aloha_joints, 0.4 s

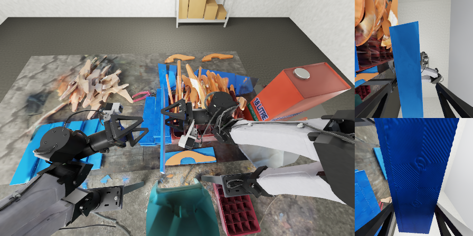R joints 32 94 34 57 -55 -92, 246 15 319, 4 100 -3, 4 2 100, 78. L joints -22 59 12 48 49 -88, 213 92 337, 33 -94 0, -4 -2 100, 91. Camera 66 5 690, 43 -7 -90, -9 -100 4
[-0.385, 1.026, 0.207, 0.846, 0.856, -1.542, 0.99, 0.564, 1.636, 0.590, 0.988, -0.960, -1.601, 0.85]

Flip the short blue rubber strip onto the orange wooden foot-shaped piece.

[-0.161, 0.883, 0.266, 0.341, 0.965, -1.263, 1.00, 0.584, 1.438, 0.511, 0.714, -0.854, -1.531, 0.61]
